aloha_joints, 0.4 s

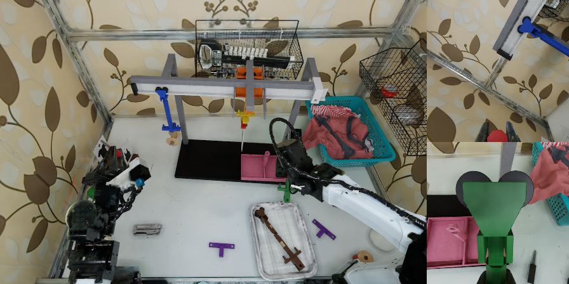R joints 32 79 57 -27 32 26, 357 -189 187, 75 -14 -64, -14 -99 6, 14. L joints 1 24 30 6 1 60, 258 302 380, 98 -1 21, 18 -49 -85, 14. Camera -115 49 881, 62 2 -78, 0 -100 -2
[0.015, 0.426, 0.527, 0.097, 0.011, 1.049, 0.15, 0.555, 1.385, 1.002, -0.475, 0.553, 0.455, 0.15]

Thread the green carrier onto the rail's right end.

[0.015, 0.426, 0.527, 0.097, 0.011, 1.049, 0.00, 0.238, 1.134, 0.721, 0.199, 0.335, -0.107, 0.00]
